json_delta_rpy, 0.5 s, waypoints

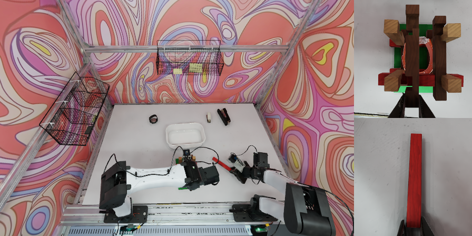R 210 -249 15, 40 50 -77, 78 -63 0, 15. L 147 13 136, 46 2 -89, 9 -100 2, 15. Camera -121 64 885, 64 0 -77, -1 -100 0

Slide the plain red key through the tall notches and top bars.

{"right": {"position": {"x": -0.1, "y": 0.0, "z": 0.1}, "grip": 0.00}, "left": {"position": {"x": 3.2, "y": 5.3, "z": -8.3}, "rotation": {"roll": 0.1, "pitch": -0.1, "yaw": 0.8}, "grip": 0.00}}
